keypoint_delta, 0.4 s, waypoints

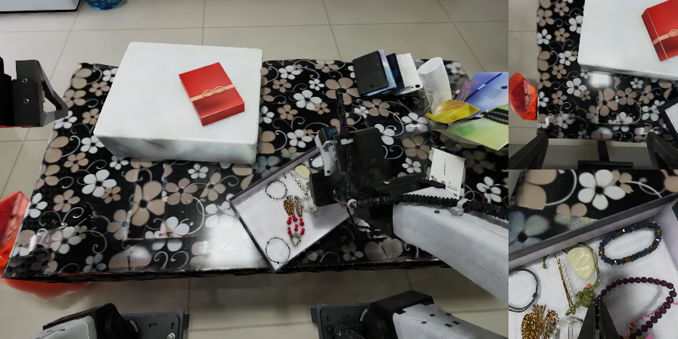R 157 522 240, -13 85 51, 97 2 23, 4. L -288 252 209, -3 89 45, 100 -1 8, 94. Camera 566, 1 89 46, 100 -2 0

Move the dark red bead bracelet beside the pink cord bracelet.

R501497503509497508501497505 L500500500
